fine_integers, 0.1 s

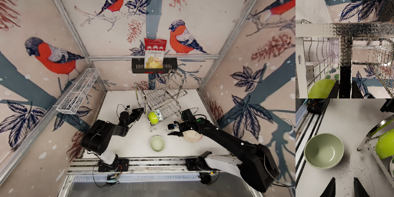R 186 -88 128, -4 75 -66, 99 12 8, 27. L 372 108 146, 71 -70 -10, 6 -8 100, 19. Camera -48 62 797, 64 0 -77, -1 -100 -1
18633,-8756,12818,-15819,-18485,-8038,2672,37189,10831,14616,15748,6470,6084,1869

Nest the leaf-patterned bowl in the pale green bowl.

22713,-11559,14418,-14083,-15800,-10201,3078,37287,11011,14499,15763,6540,6101,526
